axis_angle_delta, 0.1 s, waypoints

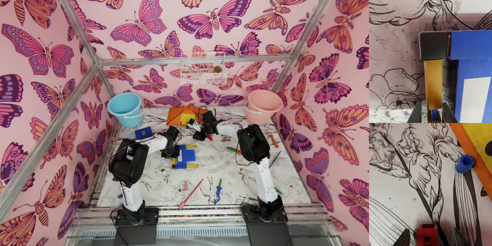R 466 -4 20, 27 54 -80, 88 -47 -2, 43. L 316 141 17, 14 -13 -98, -1 -99 13, 20. Camera -118 65 872, 63 0 -78, -2 -100 -2

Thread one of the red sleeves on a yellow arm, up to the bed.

right position: -0.2 0.4 -0.2; rotation: 0.29 0.80 -0.52 0.4; gripper: 4.2
left position: -0.1 0.0 0.0; rotation: -0.50 0.87 0.02 0.7; gripper: 1.9
